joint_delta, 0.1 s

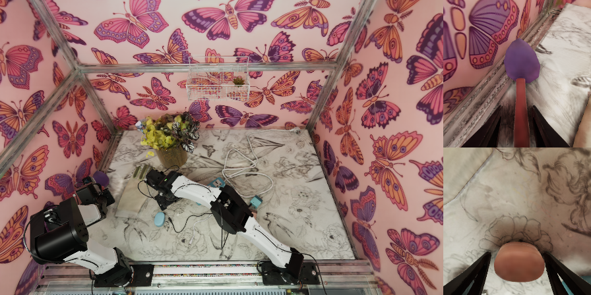R joints 61 147 130 -59 10 25, 298 165 15, 25 14 -96, 56 -83 3, 83. L joints 30 92 26 24 -2 -1, 312 491 21, 64 40 -66, 54 -84 1, 47. Camera -120 -58 888, 63 0 -77, -1 -100 -1

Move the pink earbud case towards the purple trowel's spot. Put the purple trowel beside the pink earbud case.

R495481461543495489499 L490525491551492494499
